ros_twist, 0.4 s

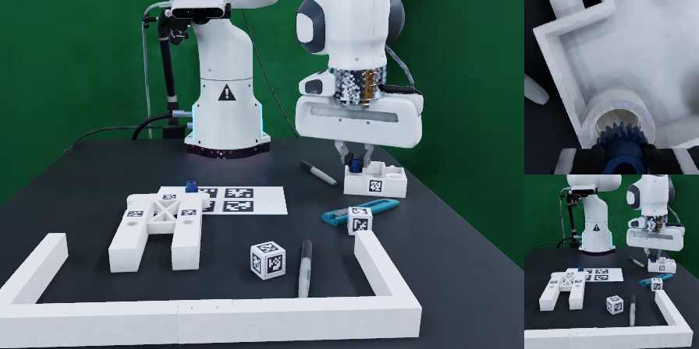R 290 204 60, -10 8 -99, 58 82 1, 14. Camera 1059 -27 279, -95 9 -30, 10 100 1

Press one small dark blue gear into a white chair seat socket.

twist: {linear: {x: 0.001, y: 0.000, z: -0.002}, angular: {x: 0.00, y: 0.00, z: 0.00}}
gripper: {position: 0.009}
